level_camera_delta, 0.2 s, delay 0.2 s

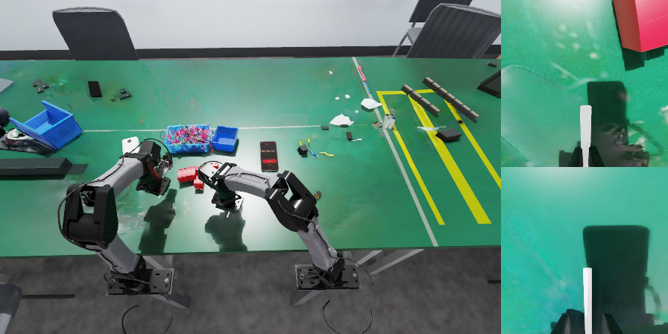R -78 968 412, -1 100 0, 94 1 -33, 27. L -337 936 468, 1 99 11, 95 3 -32, 6. Camera 989, 0 85 52, 100 0 0

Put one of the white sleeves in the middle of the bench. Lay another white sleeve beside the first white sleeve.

R571446504512467509501 L540498486501500498497
